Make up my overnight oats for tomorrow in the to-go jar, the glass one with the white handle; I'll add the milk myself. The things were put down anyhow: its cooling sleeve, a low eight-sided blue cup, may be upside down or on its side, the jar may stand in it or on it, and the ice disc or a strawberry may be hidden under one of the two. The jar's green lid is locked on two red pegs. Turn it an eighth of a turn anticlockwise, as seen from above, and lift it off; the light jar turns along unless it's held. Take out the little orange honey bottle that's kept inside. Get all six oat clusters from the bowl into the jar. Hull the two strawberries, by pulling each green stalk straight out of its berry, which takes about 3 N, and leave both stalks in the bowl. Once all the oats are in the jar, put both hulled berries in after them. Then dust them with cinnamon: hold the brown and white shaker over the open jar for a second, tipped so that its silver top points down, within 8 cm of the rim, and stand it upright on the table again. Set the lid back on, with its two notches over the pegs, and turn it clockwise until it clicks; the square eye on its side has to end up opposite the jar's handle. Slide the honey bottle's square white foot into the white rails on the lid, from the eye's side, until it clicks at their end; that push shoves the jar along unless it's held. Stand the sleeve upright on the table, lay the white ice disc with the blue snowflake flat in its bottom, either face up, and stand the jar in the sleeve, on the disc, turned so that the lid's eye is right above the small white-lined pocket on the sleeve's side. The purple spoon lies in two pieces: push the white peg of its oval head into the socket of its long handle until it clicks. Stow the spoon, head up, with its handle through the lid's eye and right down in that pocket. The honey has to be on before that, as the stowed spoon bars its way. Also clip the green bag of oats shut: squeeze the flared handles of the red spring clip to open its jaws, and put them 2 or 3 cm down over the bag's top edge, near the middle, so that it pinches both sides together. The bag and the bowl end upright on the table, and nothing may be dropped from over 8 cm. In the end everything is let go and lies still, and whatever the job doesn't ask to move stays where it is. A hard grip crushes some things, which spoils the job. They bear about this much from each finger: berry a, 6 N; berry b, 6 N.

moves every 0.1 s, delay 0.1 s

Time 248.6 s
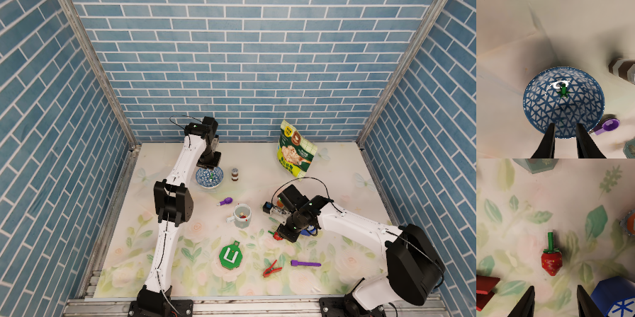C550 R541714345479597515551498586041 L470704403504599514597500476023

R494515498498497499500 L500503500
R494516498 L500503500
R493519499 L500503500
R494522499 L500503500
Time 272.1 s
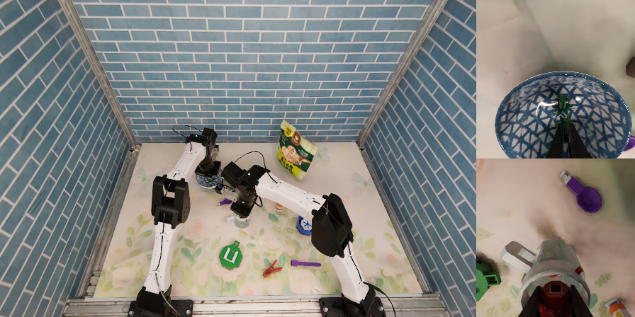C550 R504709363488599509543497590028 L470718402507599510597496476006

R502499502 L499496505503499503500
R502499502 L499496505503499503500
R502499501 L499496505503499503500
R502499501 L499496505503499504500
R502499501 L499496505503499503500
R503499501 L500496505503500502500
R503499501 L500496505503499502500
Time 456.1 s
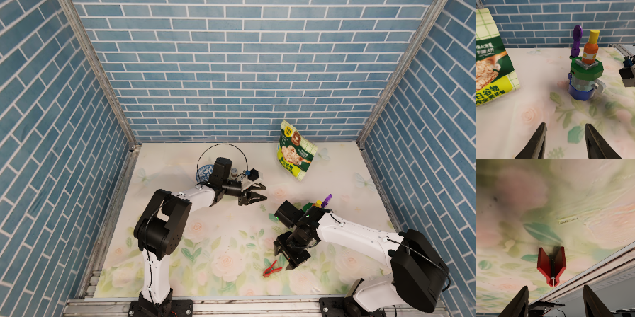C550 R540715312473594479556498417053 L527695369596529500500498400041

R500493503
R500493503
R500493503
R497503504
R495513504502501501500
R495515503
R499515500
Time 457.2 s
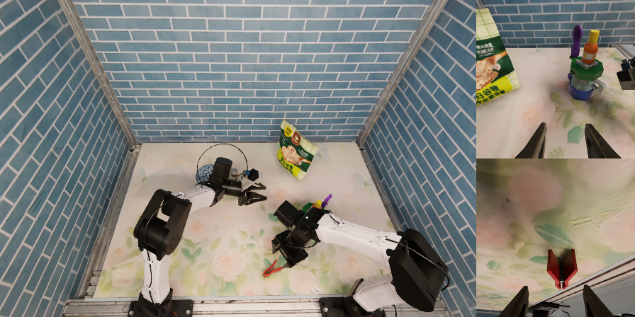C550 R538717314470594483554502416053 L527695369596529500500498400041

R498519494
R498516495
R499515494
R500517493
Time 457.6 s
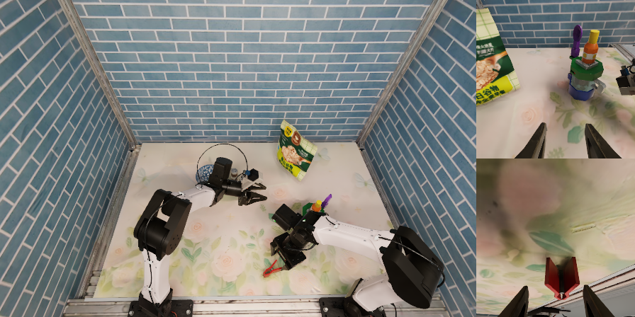C550 R537720313470594483554502416053 L527695369596529500500498400041

R500518492498499497500
R500518493498499497500
R500516493498499497500
R502513494
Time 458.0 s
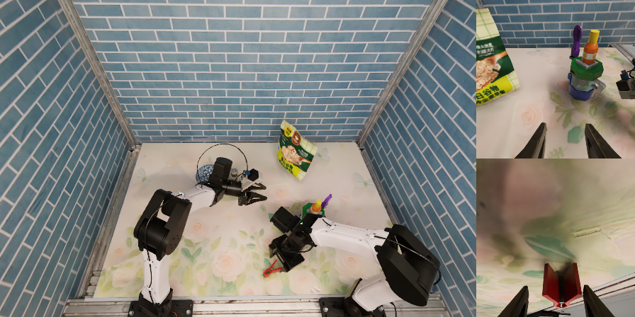C550 R536723313471594482554501416053 L527695369596529500500498400041

R502511494
R503510494
R503510494
R504510494
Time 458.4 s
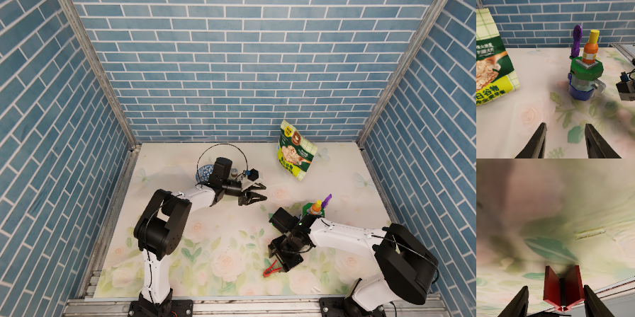C550 R536724313471594482554501416053 L527695369596529500500498400041

R504510493498499498500
R504509493498499498500
R504509493498499498500
R504508494498499498500
R504508494
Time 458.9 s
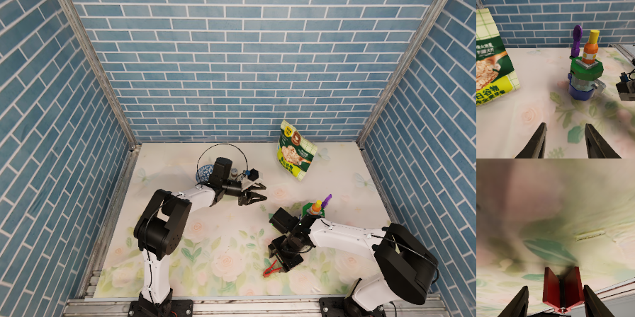C550 R536724313471594482554501416053 L527695369596529500500498400041

R504508494498499498500
R504508494498499498500
R504508494498499498500
R503507495
R502505496
R500503498
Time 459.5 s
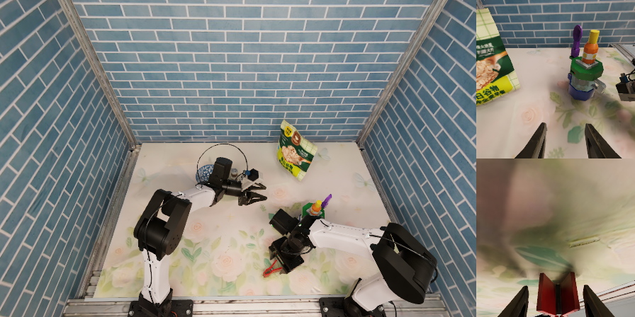C550 R537726312472594481554499416053 L527695369596529500500498400041

R500502498
hold
hold
hold
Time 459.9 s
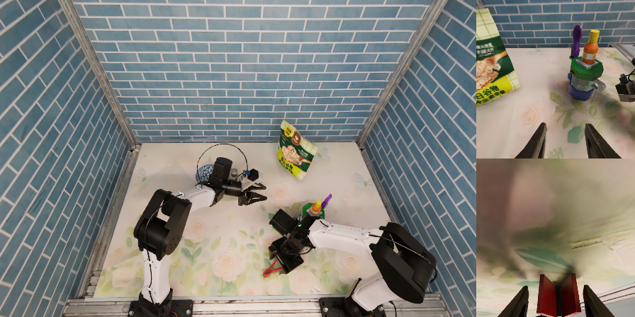C550 R536726312472594481554500416053 L527695369596529500500498400041

hold
R500501499500499499494
R500501500500500499494
R500500500500500500488
R500499500500500500488
R500499501500500500488
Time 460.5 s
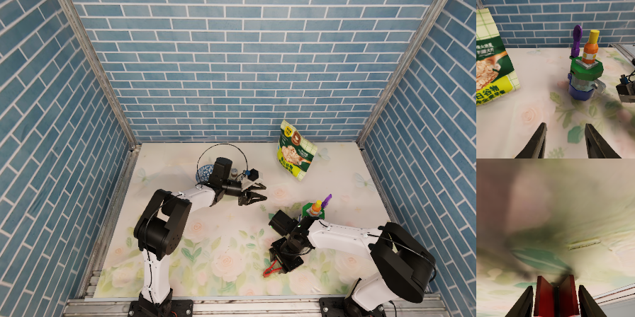C550 R536726311472594481555499416041 L527695369596529500500498400041

R500499501501500500488
R500499501500500500488
R500499500500500500488
R500499500500500500488
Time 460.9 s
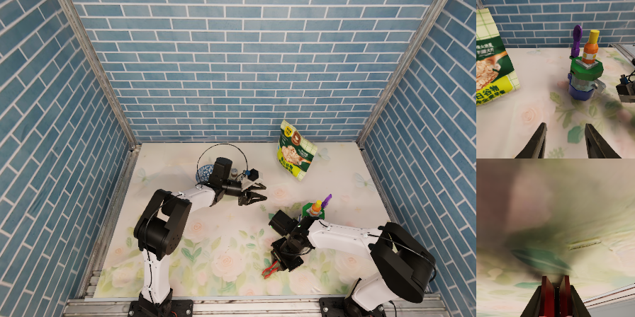C550 R536726311472594481555499416024 L527695369596529500500498400041

R500499500500500500488
R500499500500500500491
R500499500500500500493
R500499500500500500495
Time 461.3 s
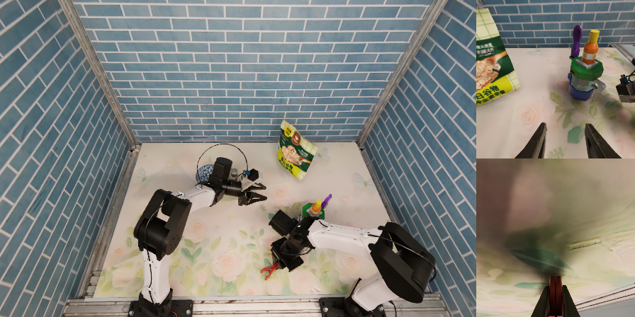C550 R536726311472594481555499416013 L527695369596529500500498400041

R500499500500500500495
R503470498499500498504
R506442495498500497500
R504418498499500499500
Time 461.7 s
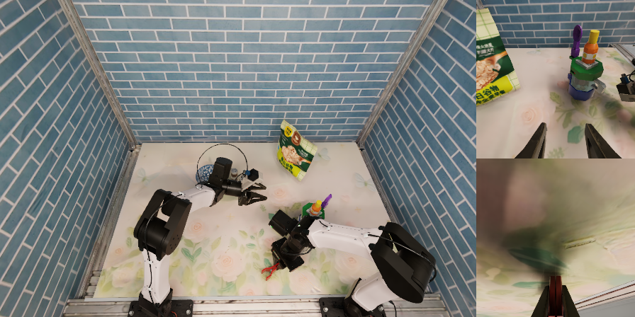C550 R537724311474594480555497416012 L527695369596529500500498400041

R502408500501500501500
R509417512507494505500
R515427525513488509500
R521435541522482512500
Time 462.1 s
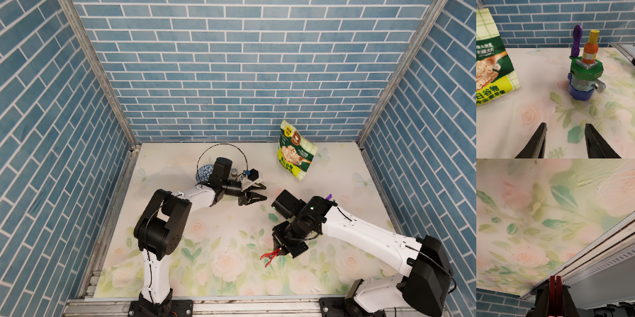C550 R534697316468594486556507418012 L527695369596529500500498400041

R521436552530477515500
R520437556536473514500
R518437557540471513500
R518439558544471509500
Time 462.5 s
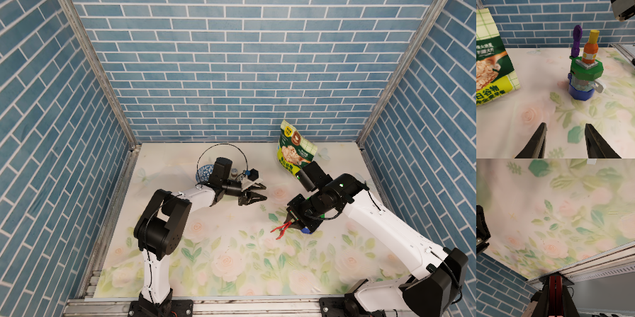C550 R541680334457590505565535432012 L527695369596529500500498400041

R518440558547471505500
R519441560549473501500
R520440562551474498500
R522441563552476494500
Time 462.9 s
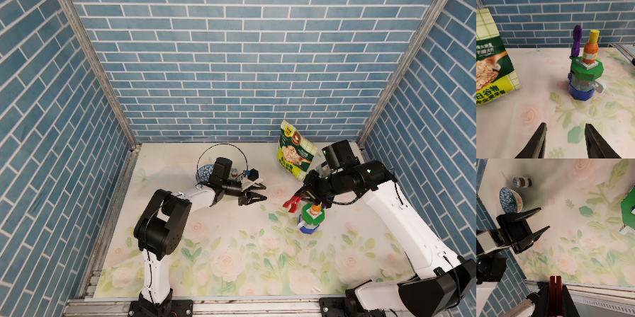C550 R549665353450582528574558466012 L527695369596529500500498400041

R524443564553478491500
R526445563553480486500
R527444562553482483500
R528442560553484479500
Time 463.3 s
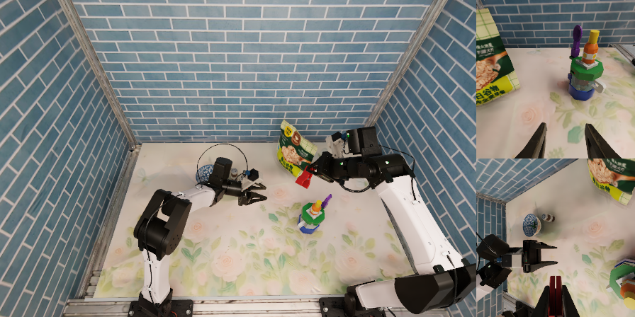C550 R559654371450570551582557504012 L527695369596529500500498400041

R530441558553486477500
R532446555552489474500
R534449552551491471500
R528490542542493475500
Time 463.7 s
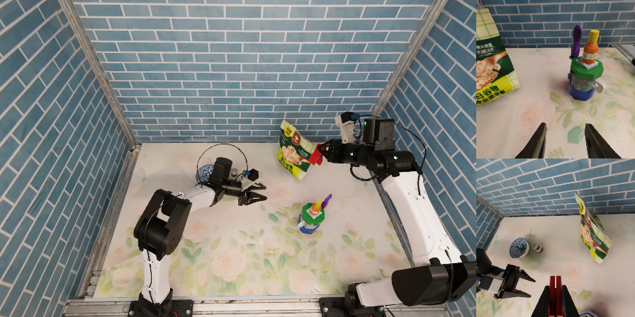C550 R569643387455554571589531533012 L527695369596529500500498400041

R522533532533495479500
R513533520523497486500
R508498515521498491500
R505455516524499495500
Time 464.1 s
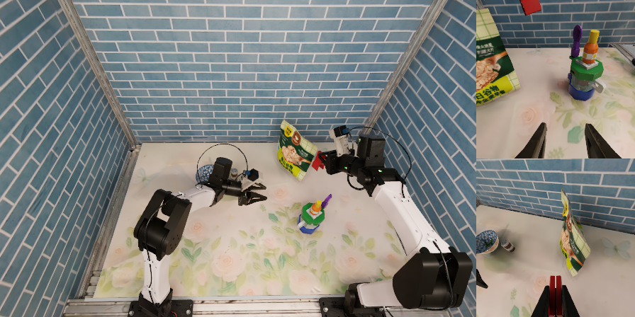C550 R574661393460552576590510542012 L527695369596529500500498400041

R504451514522499497500
R504459509517500498500
R504462507515500499500
R504463506514500499500
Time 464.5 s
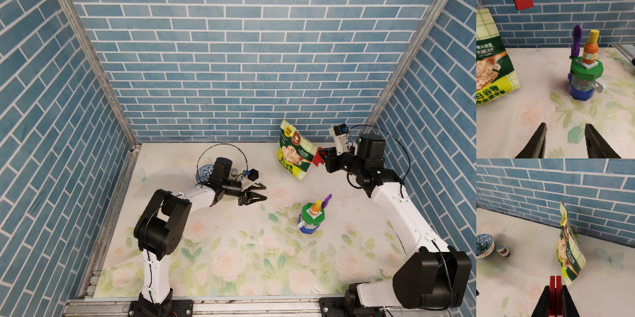C550 R574658395460546579590505543012 L527695369596529500500498400041

R504464506514500499500
R504464506514500499500
R504464506514500500500
R504465506513500500500
R504465505513500500500
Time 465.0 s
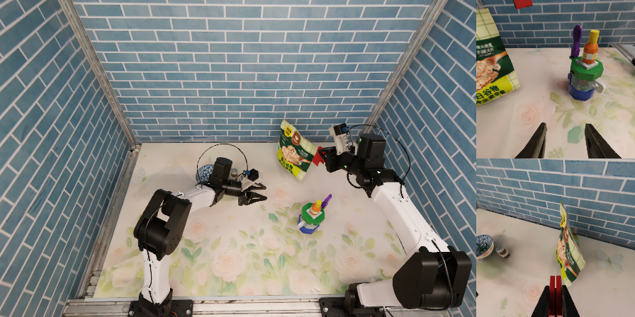C550 R574658395460546579590504543012 L527695369596529500500498400041

R504466505513500500500
R504466505513500500500
R504466505513500500500
R504466505513500500500
R504466505512500500500
R503468504511500500500
R502471503511500500500
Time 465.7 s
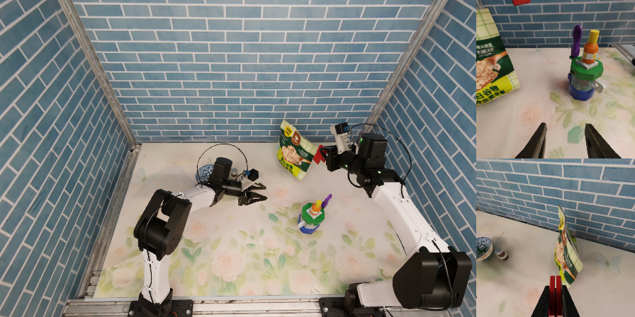C550 R575656396460544581590503543012 L527695369596529500500498400041

R502473502510500500500
R502475502509500500500
R501476502509500500500
R502477502509500500500
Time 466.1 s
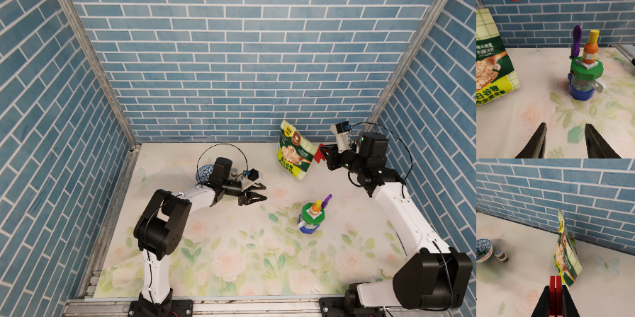C550 R575655396460542581590502543012 L527695369596529500500498400041

R502477502509500500500
R502477502509500500500
R501477502508500500500
R501477502508500500500
R501479502508500500500
R501481502507500500500
R502482502507500500500
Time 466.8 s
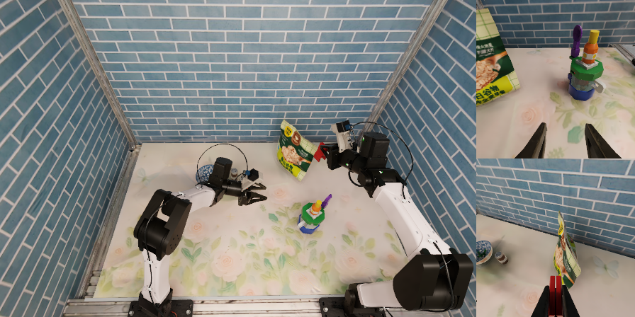C550 R575653396460541582590501543012 L527695369596529500500498400041

R501483501506500500500
R501484501506500500500
R502484501506500500500
R501485501505500500500
R501485501505500500500
R501485501505499500500
R497486516505500499500
R493486530505501499500
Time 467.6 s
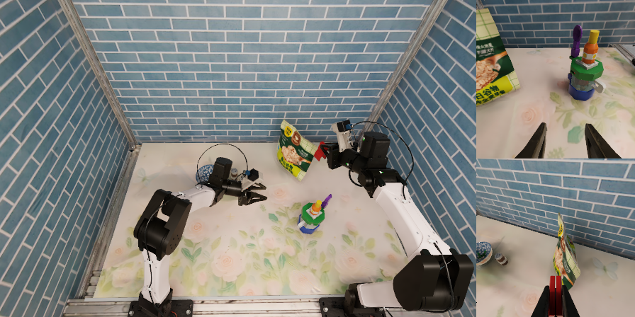C550 R575652396460540583590501543012 L527695369596529500500498400041

R492488535505501499500
R489496541503501500500
R487500542
R488496539
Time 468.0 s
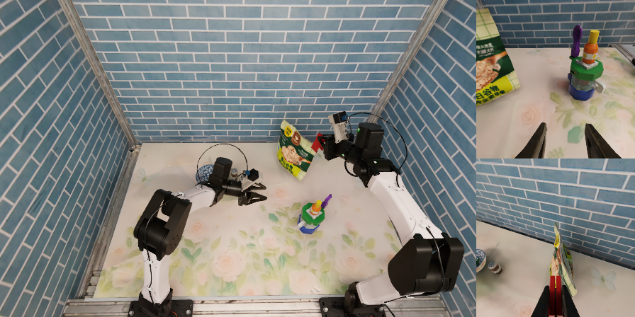C550 R573651406461539584591499542012 L527695369596529500500498400041

R488494540503502501500
R487495541503502501500
R488494538503502501500
R488498536
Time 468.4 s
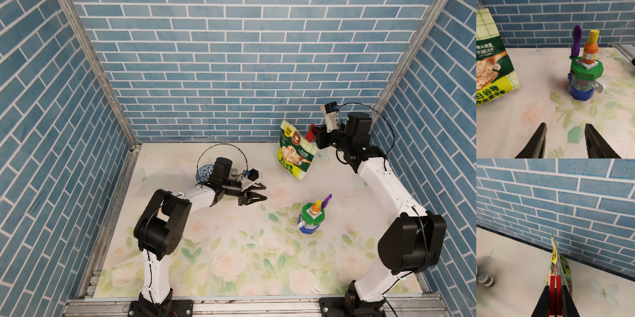C550 R570650418462538584591498542012 L527695369596529500500498400041

R490500531
R490499529
R490502525
R491505520
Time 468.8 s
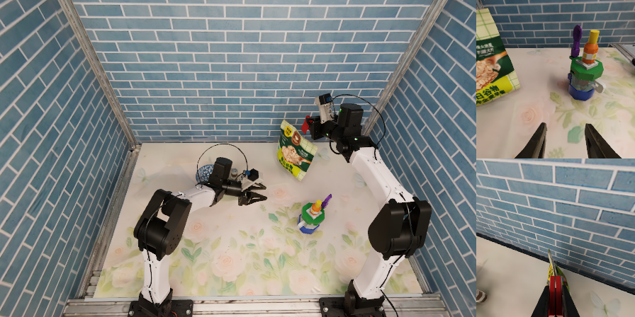C550 R567649427463536586591497541012 L527695369596529500500498400041

R492509516
R494511512
R494512511
R494511511
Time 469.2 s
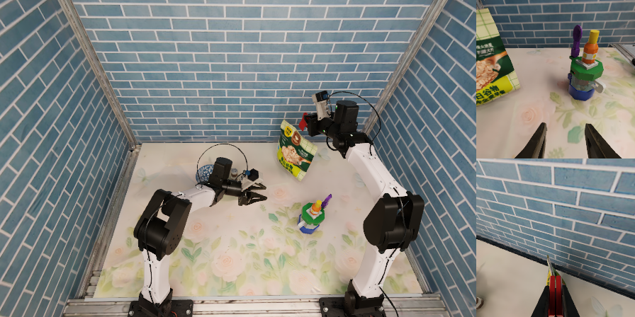C550 R566650431463536586591497541012 L527695369596529500500498400041

R493510512
R493509512
R494507510
R495504508
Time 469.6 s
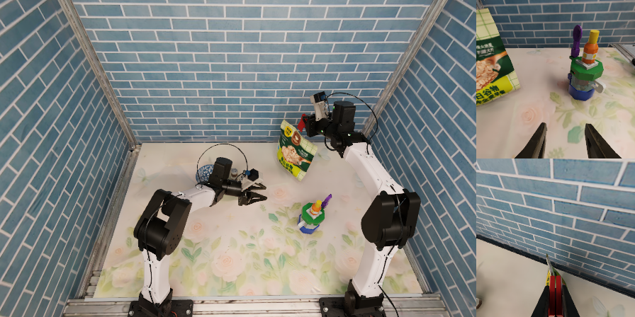C550 R565653433463538585591497541012 L527695369596529500500498400041

R495501507
R495500507
R495500507
R495501507
R495502507
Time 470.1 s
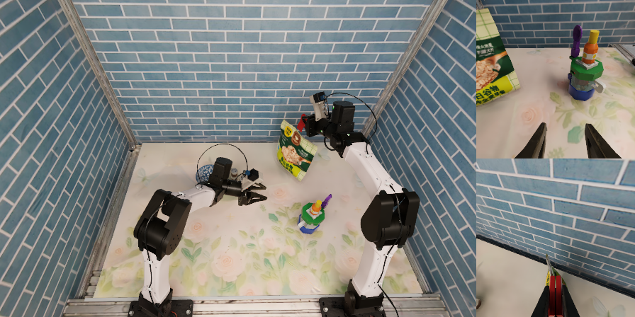C550 R565653433463538585591497541012 L527695369596529500500498400041

R495502507
R496502505
R498501503
R499498502
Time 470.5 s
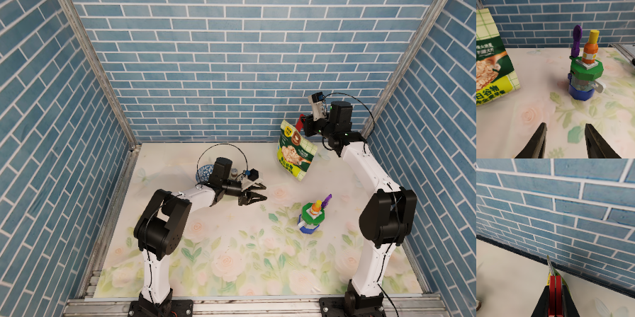C550 R564654434463538585591498541012 L527695369596529500500498400041

R500497501
R500497501
R500498501
R500498501
R500498501
R500498501
R500498501
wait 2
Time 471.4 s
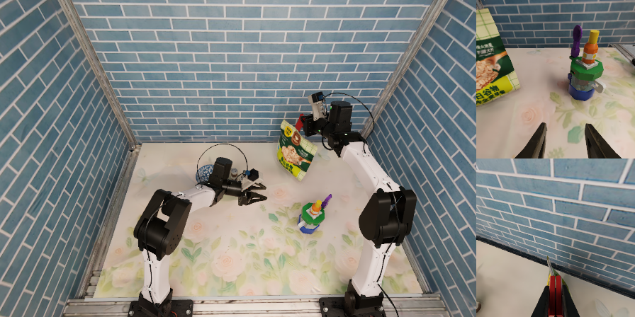C550 R564654435463537585591498541012 L527695369596529500500498400041

hold
hold
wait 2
R500506500
R500513500501501500500
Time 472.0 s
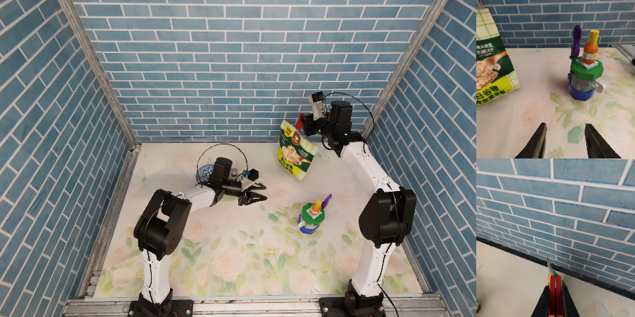C550 R564654435463537585591498541012 L527695369596529500500498400041

R500519500
R500526498
R500521497498500500500
R500512497
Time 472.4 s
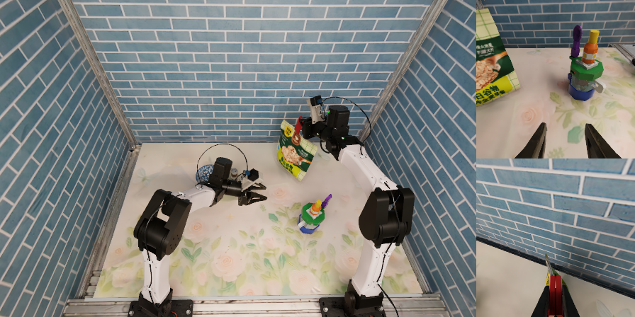C550 R564659435463536586592498540012 L527695369596529500500498400041

R500509497
R500513497
R500516496
R500516496
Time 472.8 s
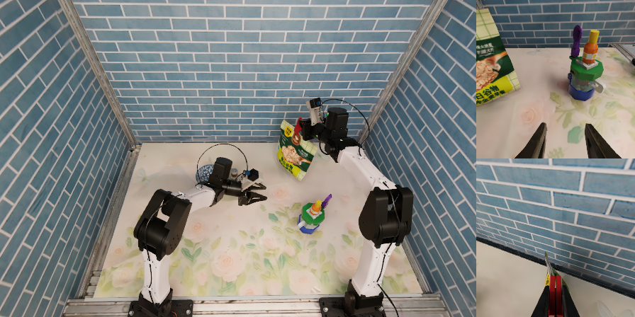C550 R564661435463536586592498540012 L527695369596529500500498400041

R500515496
R500511497
R501509496
R501509496
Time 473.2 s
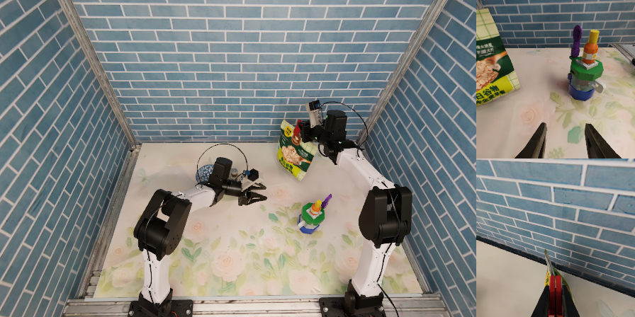C550 R564662435463535586592498540012 L527695369596529500500498400041

R501509496
R501509496
R501509496
R501509496
R501509496
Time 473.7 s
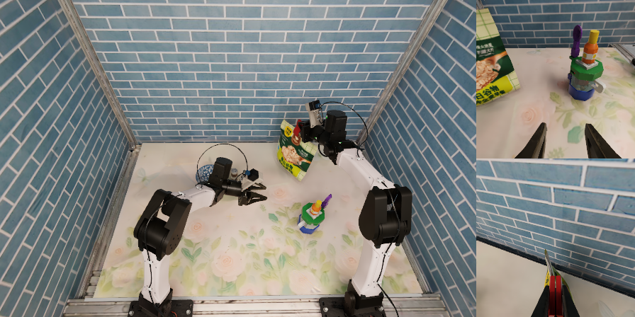C550 R564663435463535586592498540012 L527695369596529500500498400041

R501508496
R502506496
R502503497
R502503497
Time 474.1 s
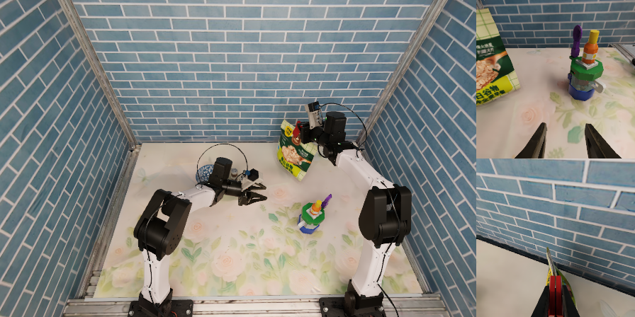C550 R563664435463535586591498541012 L527695369596529500500498400041

R502503497
R503503497
R503503497
R502503497
R502503497
R503503497
R502503497
R502503497
R503503497
R502503497
R502503497
R502503497
R502503497
R502503497498500499540
R502503497498500499540
R502502497498501499529
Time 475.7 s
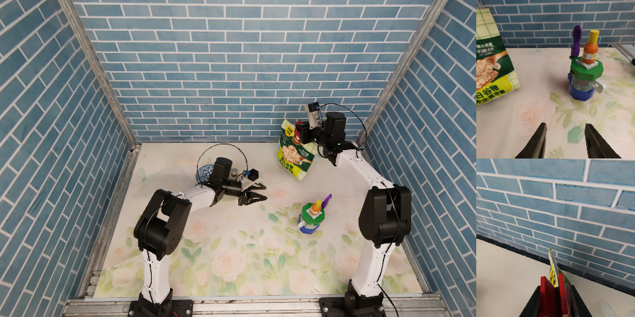C550 R563665435462536585591498541039 L527695369596529500500498400041

R502497498500500500505
R502496499
R501495499
R500494499
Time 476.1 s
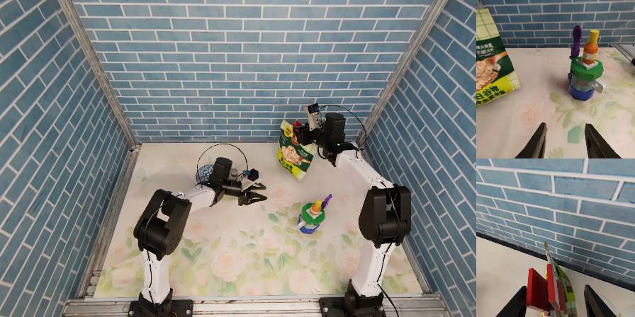C550 R564666435463538585592499540055 L527695369596529500500498400041

R500493499
R505467488500500500500
R509440476499500500500
R512424466
R516411460506499501500
